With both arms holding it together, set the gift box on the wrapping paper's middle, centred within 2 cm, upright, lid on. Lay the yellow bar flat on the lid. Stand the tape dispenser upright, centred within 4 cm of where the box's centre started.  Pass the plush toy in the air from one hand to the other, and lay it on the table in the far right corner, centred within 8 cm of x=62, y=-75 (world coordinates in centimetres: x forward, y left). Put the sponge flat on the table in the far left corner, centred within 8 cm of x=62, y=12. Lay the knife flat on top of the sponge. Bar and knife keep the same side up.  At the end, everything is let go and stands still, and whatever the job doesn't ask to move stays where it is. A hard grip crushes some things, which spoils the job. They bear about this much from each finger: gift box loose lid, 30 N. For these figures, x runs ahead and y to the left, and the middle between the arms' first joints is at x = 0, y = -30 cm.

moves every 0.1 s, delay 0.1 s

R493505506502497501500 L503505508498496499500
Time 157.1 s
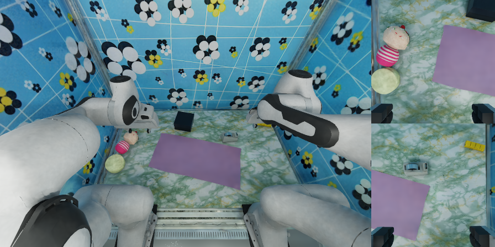C551 R593645360500600504600500502078e595563242 L444651356500600495600500499078e441562245

R487510511503493502500 L506510515496492497500
R477518518504489504492 L511518526494487495460
R469526522504485506492 L515525535491483493460
R465532525504484507500 L516530542489480493460
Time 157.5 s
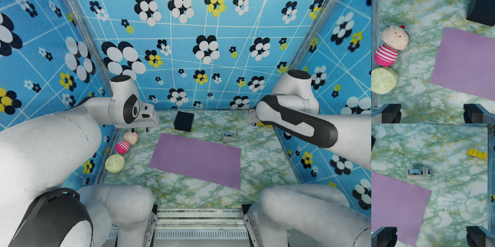C551 R590645363499600509600500508068e595562243 L445652359503600495600498506051e442560249

R465535527504483508505 L517533545488479493470
R466536528504483508500 L518533546488479493492
R467536528504483508500 L518533546488480492500
R467535528504484507500 L519532545488480492500
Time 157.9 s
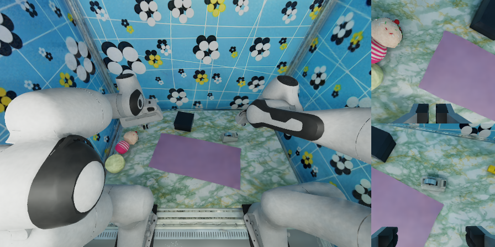C551 R580652370491598516597505525070e598559252 L449659369511599488597492525007e442556267

R467534528504484507500 L519531545488479492500
R467533529504484506500 L519530545489479493500
R467532530504483506500 L518530545489479493500
R467532532504483506500 L518530544489479493500
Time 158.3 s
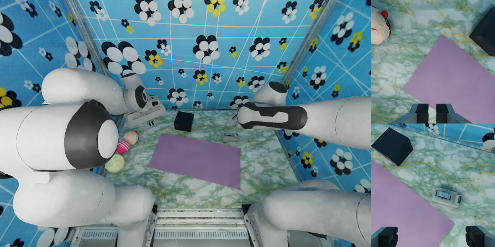C551 R571660377481596521591509541070e599556265 L454666380521596482589488543008e442556286

R467532534504483506500 L518531544489479493500
R468533534505484505500 L518531544489479493500
R468534535505484504500 L518531544489479492500
R468534535506484504500 L518531543489480492500
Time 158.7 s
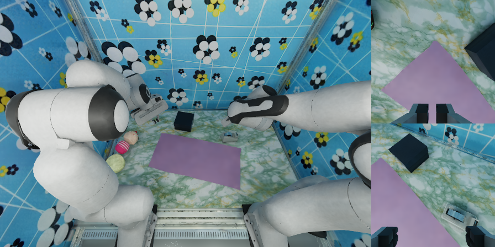C551 R561666384470593522582513557070e596556279 L458674392532593479578487561008e442560302

R468534535506484503500 L518530543489480492500
R468534536506484503500 L518530543488480492500
R469534536506484503500 L518529543488479492500
R468534536507484503500 L518529543488479491500
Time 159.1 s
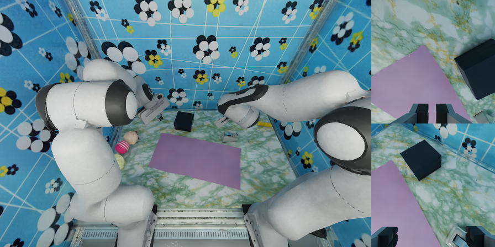C551 R552673392461589523570513570070e588558293 L463681403542588479564488576008e442566316

R467534535506484504500 L517529542488480491500
R465534534506484505500 L517529542488480491500
R464534534506484505500 L518529543488480491500
R465535534506484505500 L518529543488480491500
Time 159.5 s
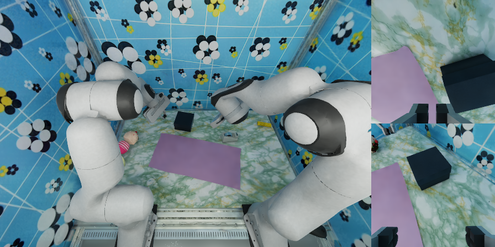C551 R542680400453585523557510581070e580562304 L467688414551584481547491588008e442574327

R467535535506484506500 L519529543488480491500
R468535535507484506500 L517527540489481491500
R469534535507485506500 L515524536490483491500
R477528528505489505500 L511517526493488493500
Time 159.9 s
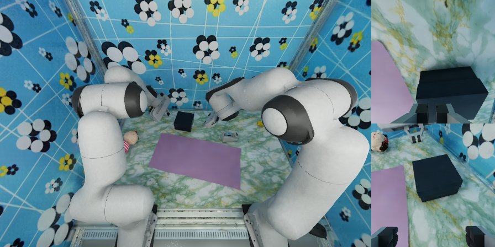C551 R533687407445581520542506590070e574568314 L471695425560579484530496595008e442583336

R479525525504491505500 L507511516495493495500
R481523521504492504500 L505505509496496496500
R482520520504492504500 L504501505497497496500
R483519518503493504500 L504500504497497496500
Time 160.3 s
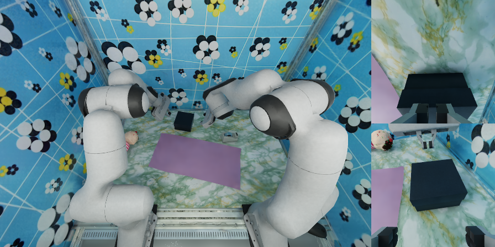C551 R527692413441579518533503594070e570574322 L473699429563577486524498597008e442587340

R485518516503494504500 L504501503497497497500
R488517514502495504500 L504502502497498497500
R490516513502496504500 L504502502497498497500
R491515512502496503500 L504502502497498497500
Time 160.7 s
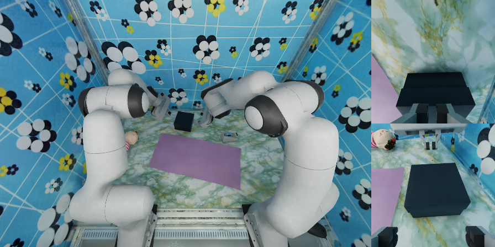C551 R523695416438577516527502596070e569577325 L473698430563576486524498597008e441588340

R491514511502496503500 L503502502497498497500
R490514511502496503500 L503502502497498497500
R492513509501497503500 L503503503497498497500
R494512508501498503500 L503503503498498498500
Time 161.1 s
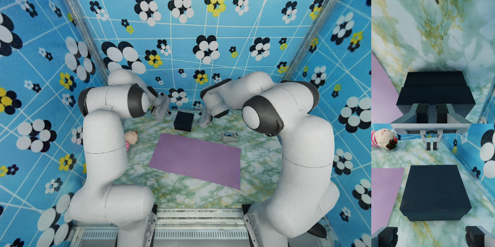C551 R521696418437576515523500597070e568579327 L473698429564576486523499597008e441588341

R496511507 L503503503498498498500
R497509506 L503503502498498498500
R498509505 L502503502498498498500
R498508504 L502503502498498498500
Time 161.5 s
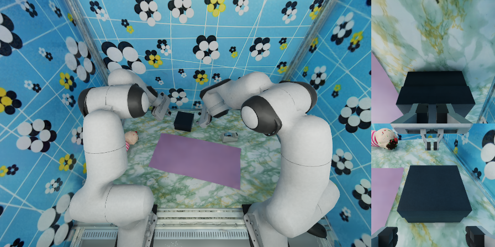C551 R520697419436576514522500598070e568580328 L473698430564576486523499597008e441588341

R498508504 L502503502498498498500
R498509504 L502503502
R497509504 L502503502
R497509504 L501503502
R497509504 L501502502
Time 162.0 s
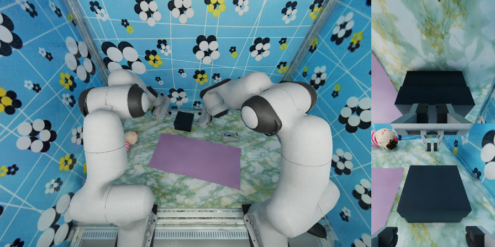C551 R520697419436575514522500598070e568580328 L473699430565575485521500598008e441588341

R498509504
R498509504
R499508504
R498507504
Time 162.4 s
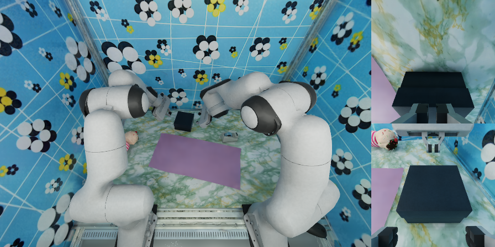C551 R520698419435575514522500598070e568580329 L474699430565574485521501598008e441589342

R498505503
R498505503
R498505503
R498505503
R498505503
R499505503
R499505502
R500504502
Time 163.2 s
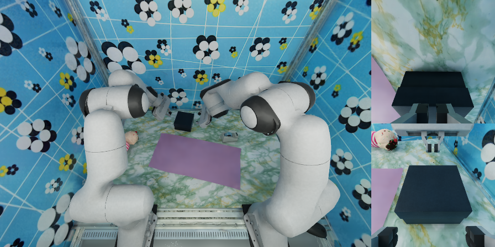C551 R520698419435574514522500598070e568581329 L474699430565574485521501598008e441589342

R500502501
hold
hold
hold
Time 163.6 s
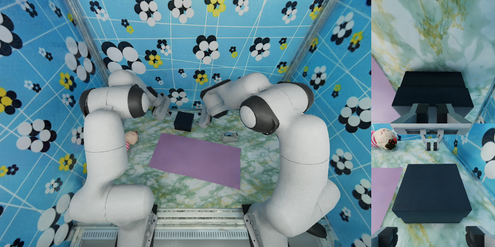C551 R520699420435574514522500598070e568582330 L474699430565574485521501598008e441589342

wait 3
R500510500 L501509499
R500521500 L501520499
R500535500 L502534499
R501546501 L503547499
R498546503 L507550501
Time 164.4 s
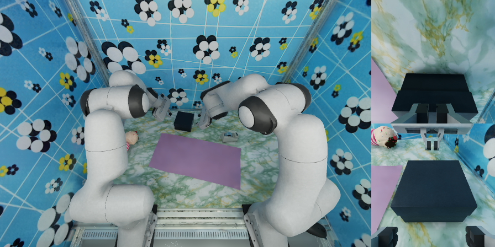C551 R520704419434574514521500598070e567584332 L474703429565574484521502598008e441591343

R494543506 L510548502503501500500
R488531508 L514537503503502500500
R483520509 L517526504504502500500
R481510510 L519516504504502500500
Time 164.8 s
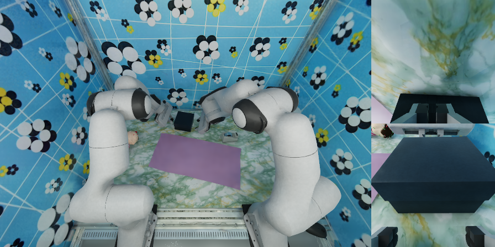C551 R518716419433573513521502598070e565592337 L477714427566574483521504598008e441596346

R481503509 L519509504504501500500
R481500508501502498500 L519506503504501501500
R480499507500502497500 L519505501504501501500
R480498506499502497500 L518503500503501501500
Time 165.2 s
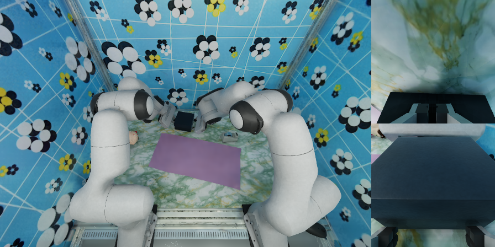C551 R513717421433573514520500598070e564595339 L482716428566573484521503598008e443598347

R477496504499502497500 L521500497
R477485502 L522489494
R478473499 L523478491
R479461496 L524466487
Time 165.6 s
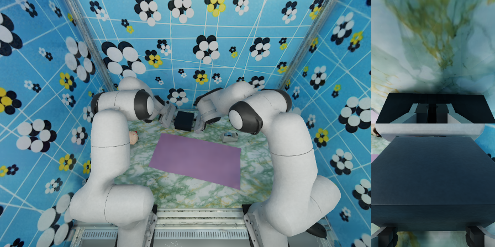C551 R513717422434574515522500597070e563594338 L482715429565574486520501598008e443597347

R480449493 L525456483
R481444489 L525454478
R482443485 L526456474
R481455484 L525470474497502500500
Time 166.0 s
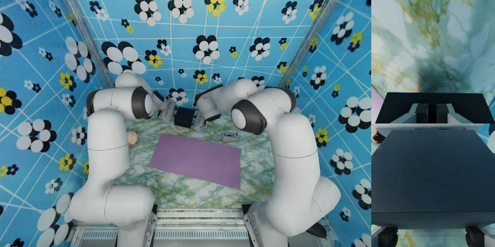C551 R513709423435574517523499597070e564591336 L482704430565575489520498598008e443592343

R481467485 L525484475497503500500
R480477487 L524495476497503500500
R480483489498498499500 L524501478497503500500
R480485491 L524503480497503500500
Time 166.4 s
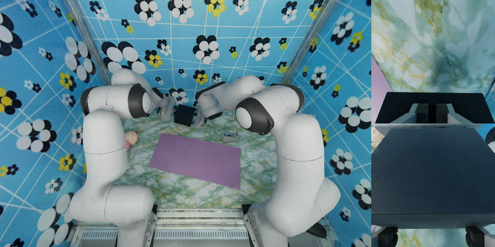C551 R513703421435574517524499597070e566586333 L482698429565575489519498598008e443587340

R480484492 L524502482497503500500
R480483493 L524501483497503500500
R480483494 L524500483498503500500
R480483494 L524500483498503500500
R483483485 L526501474498502500500
R485484476498497500500 L529502465
R489484464499495500500 L532502453498500500500
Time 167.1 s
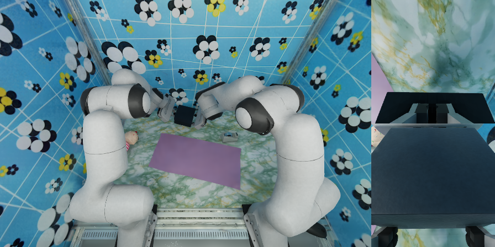C551 R513704420435574516523500597070e566585332 L482699427565575488519499598008e444586339

R491482455499494500500 L534502444498499500500
R492481449500494501500 L535500439499498500500
R491479446500494502500 L534499437500499500500
R491478445500494502500 L534499437501499500500
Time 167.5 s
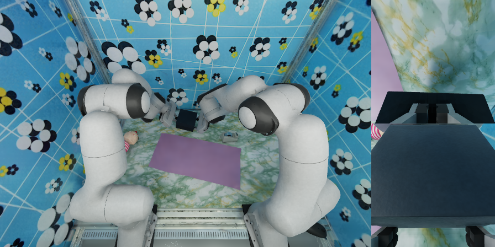C551 R517705411436576513520500598070e567582330 L486701417566574489515501599008e445582336

R490478445500494503500 L533499437502499500500
R490478444501493503500 L533499439502499500500
R489479444501493503500 L532499439502499500500
R489479444500493503500 L532499440501499500500
